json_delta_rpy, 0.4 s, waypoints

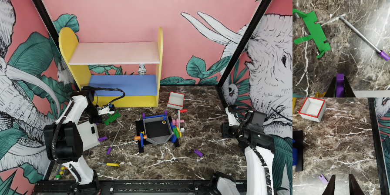R 238 -355 221, 64 -1 -77, -1 -100 1, 20. L 335 311 125, 6 -14 -99, -93 -37 0, 10. Camera -112 36 878, 64 0 -77, -1 -100 0

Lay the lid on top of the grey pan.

{"right": {"position": {"x": 0.2, "y": -0.1, "z": 0.2}}, "left": {"position": {"x": 6.7, "y": -40.6, "z": 12.3}, "rotation": {"roll": -9.3, "pitch": 4.7, "yaw": 17.7}, "grip": 0.00}}
